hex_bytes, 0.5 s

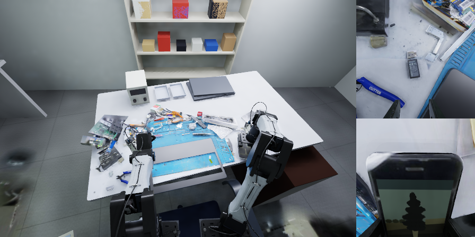R 384 767 420, -1 100 -3, 99 1 -17, 67. L -179 742 335, -35 87 36, 71 -1 70, 36. Camera 806, 1 78 63, 100 -2 0

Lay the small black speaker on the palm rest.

8068007F87FD7FA801B7482D81E8CB8787F47549C5
